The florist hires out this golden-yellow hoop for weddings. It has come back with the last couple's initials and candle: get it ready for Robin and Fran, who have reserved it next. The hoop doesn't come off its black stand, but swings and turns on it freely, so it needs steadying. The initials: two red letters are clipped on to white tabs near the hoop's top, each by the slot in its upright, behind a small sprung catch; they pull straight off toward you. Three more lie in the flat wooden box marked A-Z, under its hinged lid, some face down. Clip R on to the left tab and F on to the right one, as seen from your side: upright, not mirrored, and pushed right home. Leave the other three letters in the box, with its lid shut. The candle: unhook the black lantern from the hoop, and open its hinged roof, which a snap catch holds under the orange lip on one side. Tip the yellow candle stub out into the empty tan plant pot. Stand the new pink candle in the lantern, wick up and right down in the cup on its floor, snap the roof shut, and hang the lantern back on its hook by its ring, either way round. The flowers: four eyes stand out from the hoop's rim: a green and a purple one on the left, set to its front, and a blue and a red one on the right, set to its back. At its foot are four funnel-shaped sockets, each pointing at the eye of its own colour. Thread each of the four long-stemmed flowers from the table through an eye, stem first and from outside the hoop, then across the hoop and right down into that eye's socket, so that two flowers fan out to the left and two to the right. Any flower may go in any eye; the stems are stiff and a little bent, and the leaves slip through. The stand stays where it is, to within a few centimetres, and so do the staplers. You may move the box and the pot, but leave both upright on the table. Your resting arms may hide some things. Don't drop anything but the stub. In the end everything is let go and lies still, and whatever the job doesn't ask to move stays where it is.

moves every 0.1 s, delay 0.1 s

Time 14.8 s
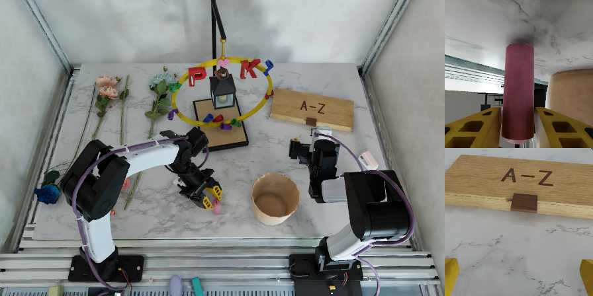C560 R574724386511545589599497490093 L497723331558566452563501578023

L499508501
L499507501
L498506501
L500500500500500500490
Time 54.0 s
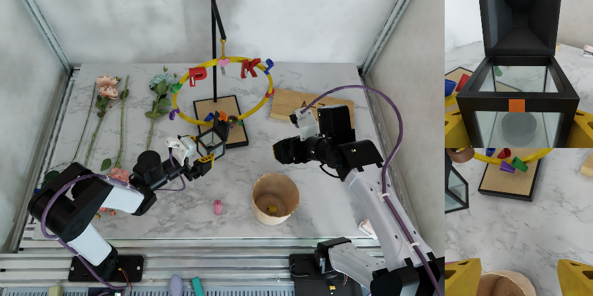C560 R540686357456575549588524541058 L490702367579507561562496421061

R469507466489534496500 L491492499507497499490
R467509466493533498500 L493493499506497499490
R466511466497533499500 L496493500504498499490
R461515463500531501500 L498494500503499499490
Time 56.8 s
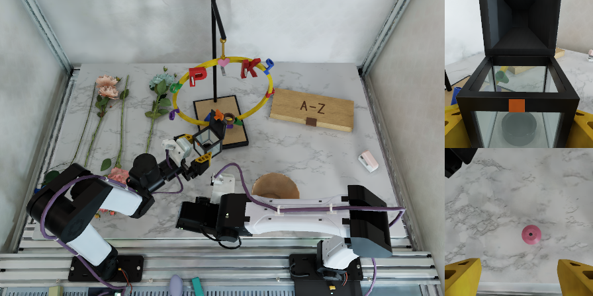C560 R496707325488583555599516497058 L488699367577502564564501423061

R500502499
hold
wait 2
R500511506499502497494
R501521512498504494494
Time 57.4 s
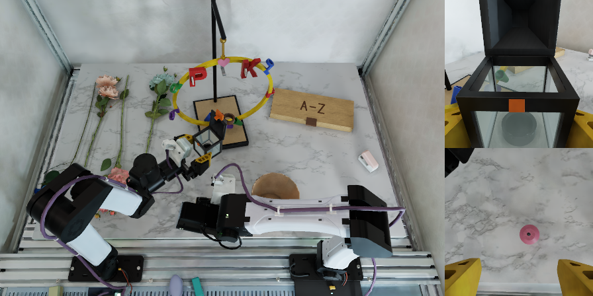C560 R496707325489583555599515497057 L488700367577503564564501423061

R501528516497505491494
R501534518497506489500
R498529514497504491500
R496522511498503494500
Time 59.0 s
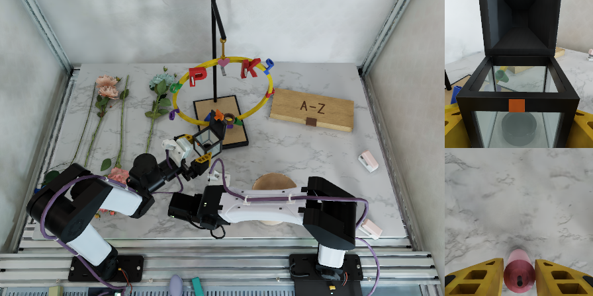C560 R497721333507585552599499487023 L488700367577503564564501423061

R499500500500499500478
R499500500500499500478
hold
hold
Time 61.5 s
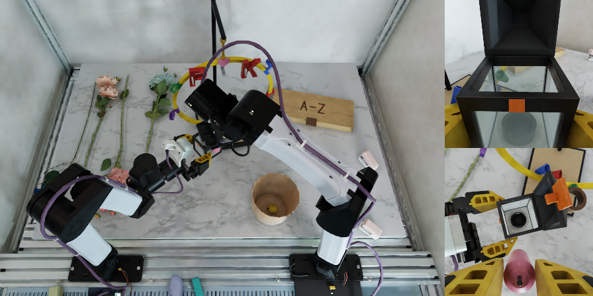C560 R495668358479586547591500541023 L488700367577503564564501423061

R500497499
R501497499
R501497499
R500497500
R501497500
R501497500
R501498500
R500498500
R501498500
R501498500
R500498500
R500498500
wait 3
R500498500
hold
hold
R495500512
R489501525500499501490
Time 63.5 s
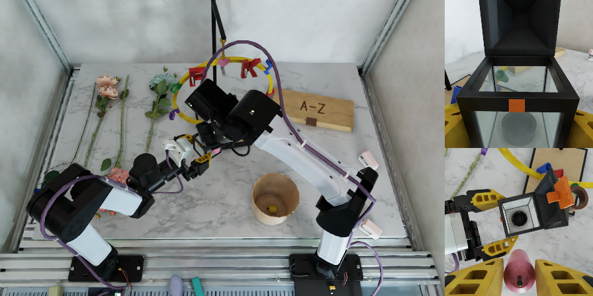C560 R495667357478586546591501542023 L488700367577503564564501423061

R481503539501500503490
R474515547501500501490
R476532537
R479538527
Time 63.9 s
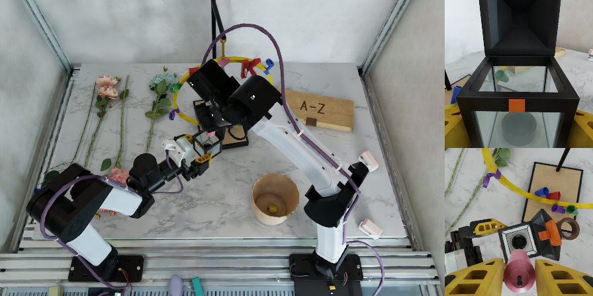C560 R492664368474583550592504540023 L488700367577503564564501423061

R485538515
R488539510499499499490
R491535507
R493526505
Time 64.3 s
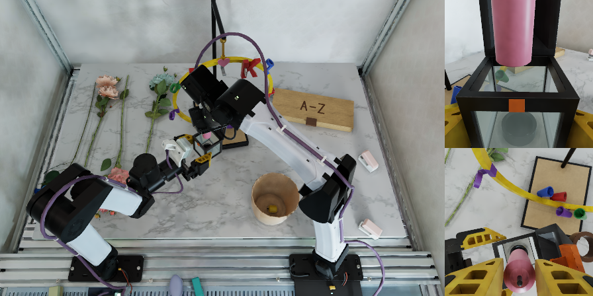C560 R489675372477585547592502540023 L488700367577503564564500423061

R494519504502499503490
R495518503502499503490
R497524501500499500490
R501531498498499498490
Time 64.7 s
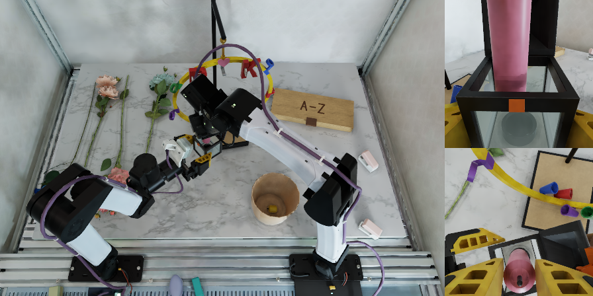C560 R489680372476585548591503540023 L488700367577503564564500423061

R501524499
R500515499
R498505501
R498505501
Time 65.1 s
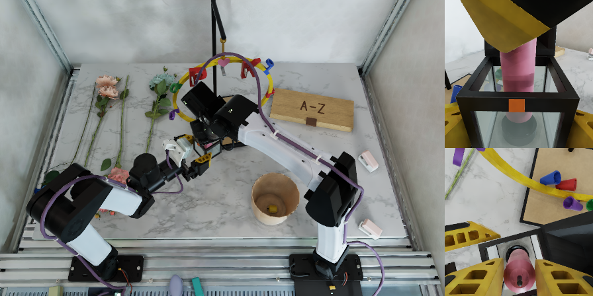C560 R489687372478586546591501540023 L488700367577503564564500423061

R499506500
R500506500
R500505500
R500503500
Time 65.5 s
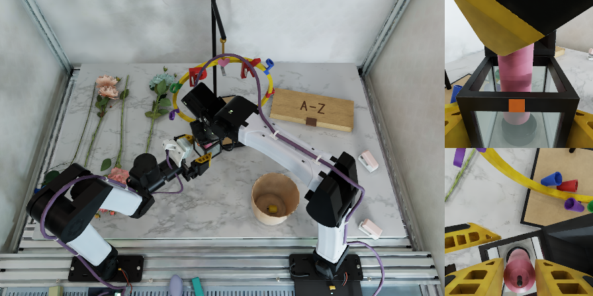C560 R489687372478586546591502541023 L488700367577503564564500423061

hold
hold
hold
hold
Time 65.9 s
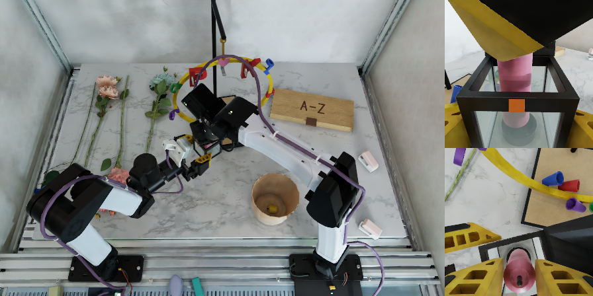C560 R489688372477586546591502541023 L488700367577503564564500423061

R501501498
R502502496
R501501497
R500500498
hold
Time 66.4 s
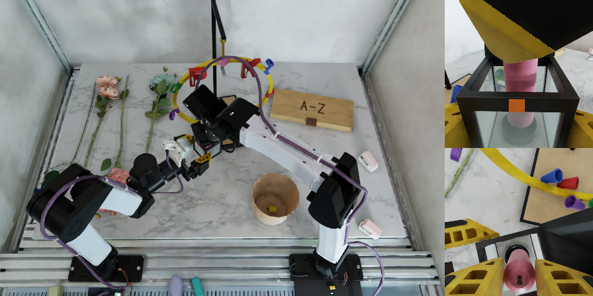C560 R490688371477586546591502541023 L488700367577503564564500423061

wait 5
R498501498
R498502499
R498505499
R499507499
R499509499
R498508499
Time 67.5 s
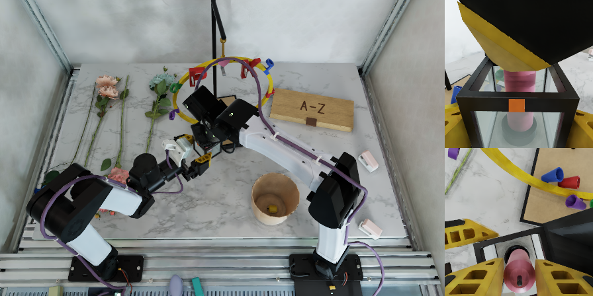C560 R489690371477586546591502541023 L488700367577503564564500423061

R499509499
R499511499
R499511499
R500511499
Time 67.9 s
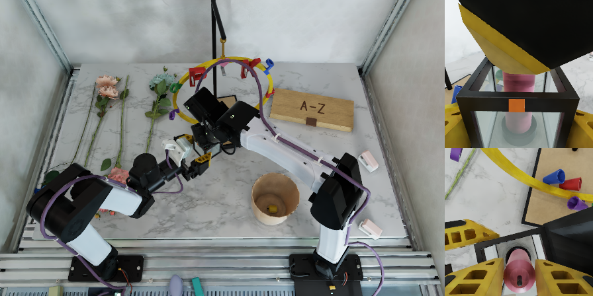C560 R489690372476585547591503541023 L487700367577503564564500423061

R500510499
R500500500500500500490
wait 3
R500500500500500500514
R500500500500500500513
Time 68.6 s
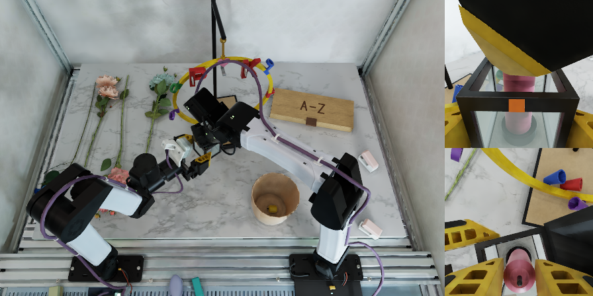C560 R489690372476585547591503542023 L487700367576503564564500423061

R500500500500500500511
hold
hold
hold
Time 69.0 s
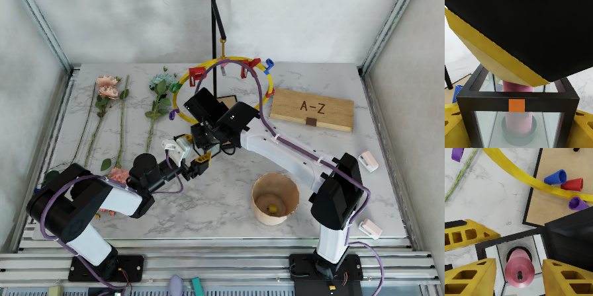C560 R489690372475585547591503542035 L487700367577503564564500423061

R507492493499501498500
R513485485497501496500
R511472485499500498500
R506460486501500501500
R502467491
R502481493
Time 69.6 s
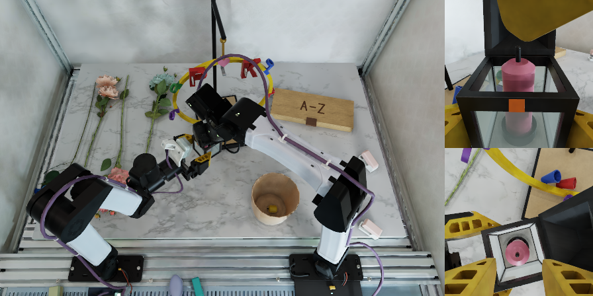C560 R490683369474584547590504542035 L487700367577502564564501423061

R504495494
R503500495498502497500
R502499497
R501498497
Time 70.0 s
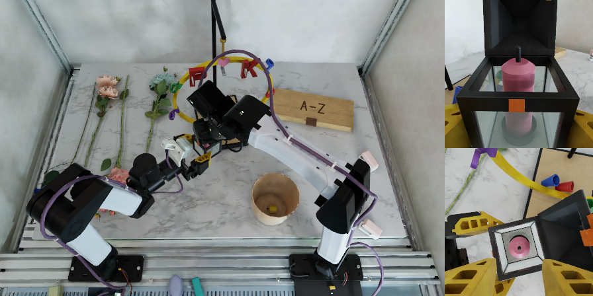C560 R491680368474584547590504543035 L487700367577502564564501423061

R500500499
R500503500
R500505501
R499504502
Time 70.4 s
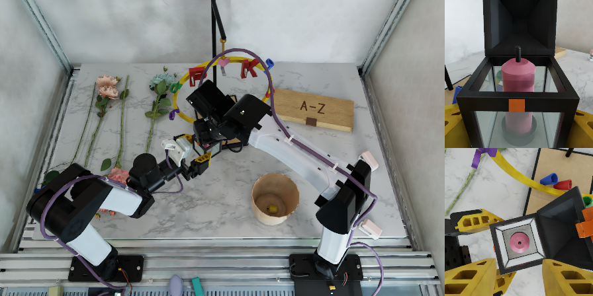C560 R491678367475584548591504542035 L487700367577502564564501423061

R498505502
R498506501
R498505501
R499503500
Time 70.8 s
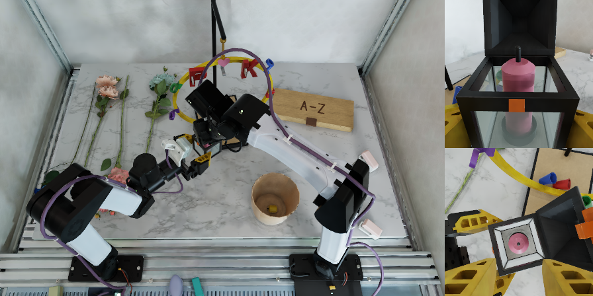C560 R491679367476585547591503541035 L487700367577502564564501423061

R499501500
hold
hold
R496494492506477505488
R493488484512455510488
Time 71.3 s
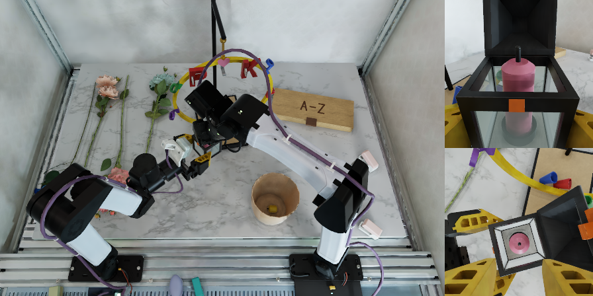C560 R491679367475585547591503542032 L487700367577502564564501423061

R507487475514444512480
R519474474515444516486
R533471494516457516485
R542477511514468513491
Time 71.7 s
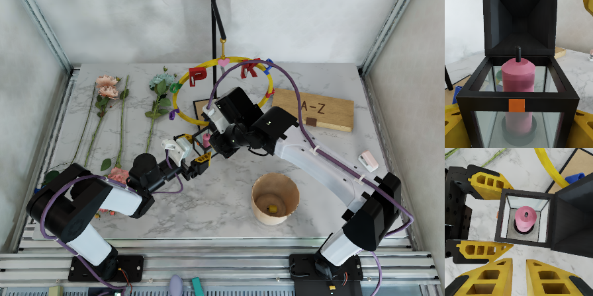C560 R498681361454581536566504575005 L487700367577502564564501423061

R538487532511481510500
R530493543508490507500
R502499538505493505500
R480501536502494504500
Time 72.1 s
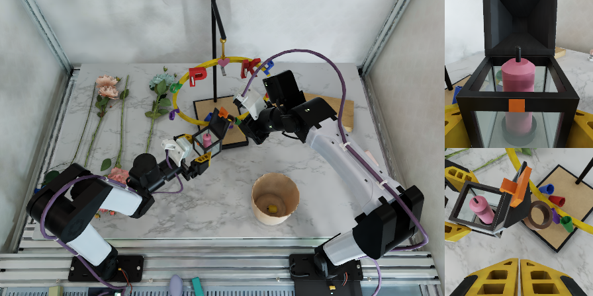C560 R514679372446575537559503581000 L487700367577502564564501423061

R465491518504494505500
R459482500505495506500
R457475485507496507500
R459473483507498507500
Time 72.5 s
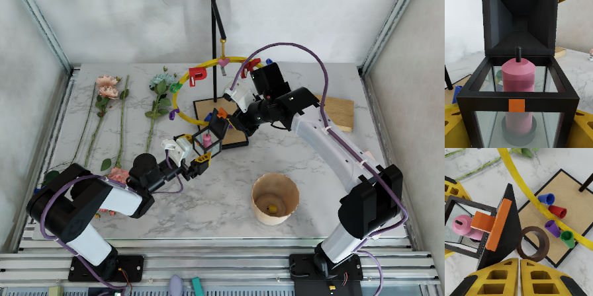C560 R505682377445576534556503583000 L487700367577503564564500423061

R462480482506499507500
R463485480506499508500 L501498500
R467494480505498507500 L501497500
R472503481504499507500 L501498500
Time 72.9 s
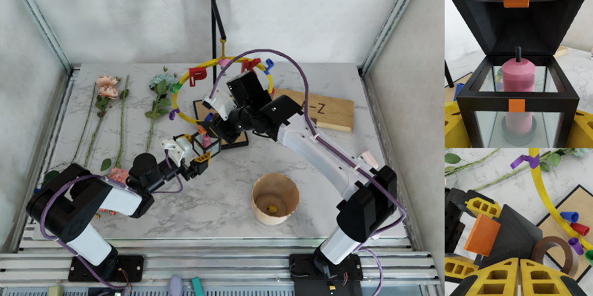C560 R493680370443574535553501585000 L487700368576504565565500424061

R482508486503499506500 L501498500
R489509490502500505500 L501497500
R495509496503501504500 L501497500
R499512498503501504500 L501497500
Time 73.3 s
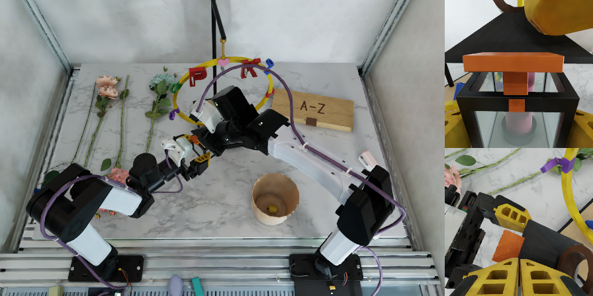C560 R485684365440573533550502587000 L487701368576504565565500424061

R501515500502502503500 L501496500
R503517501502502503500 L501496500
R504521499500502501500 L501495500
R507527497499502499500 L501494500
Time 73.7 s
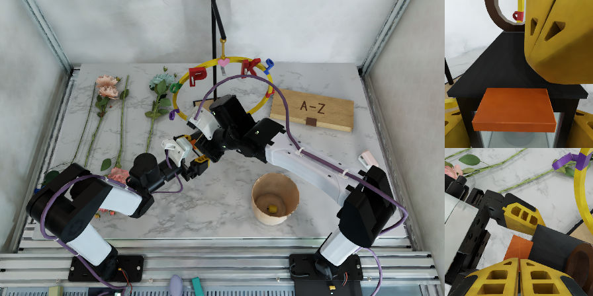C560 R483688363438571533549502587000 L487701368576505565565500424061

R508523498498502498500 L501492500503500498490
R509522498498502497500 L501491500504501498490
R510521498497502496500 L501490500504501498490
R510520498497502496500 L502489499504501498490
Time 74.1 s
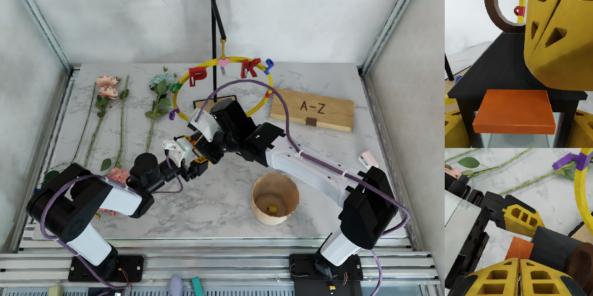C560 R483690363436569535549502587000 L487703368575507565565499424061

R515510492494502493500 L502489499504501497490
R520501485492502491500 L501490499504501498490
R526486481492501491500 L501490499504501498490
R531474477493501492500 L501494500
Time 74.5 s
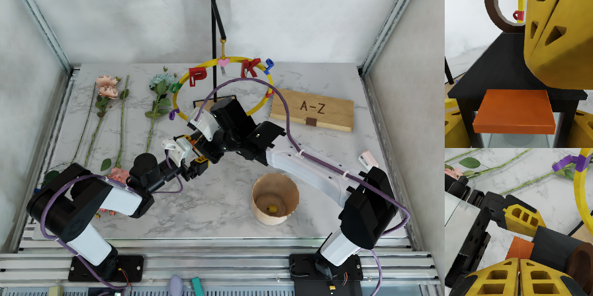C560 R483688363437570534549502587000 L487701368576504564565500424061

R538462478497501495500 L499501502
R539447481501502501500 L498509503496498502490
R530453488503501503500 L498516504494498504490
R520466493504501504500 L498519504492498505490
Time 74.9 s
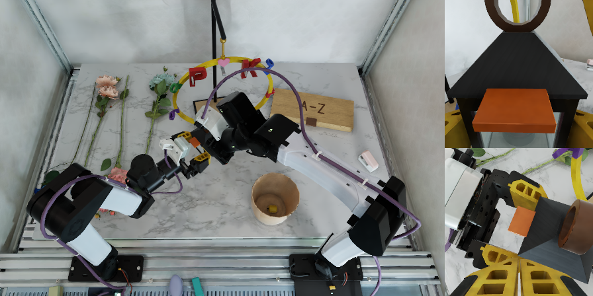C560 R491679357441574532551503586000 L488695367577495563563503423061

R511483496502499502500 L498519504492498505490
R508493497 L498519504492498505490
R507493498 L498518503493498505490
R505491500 L498516502494499504490
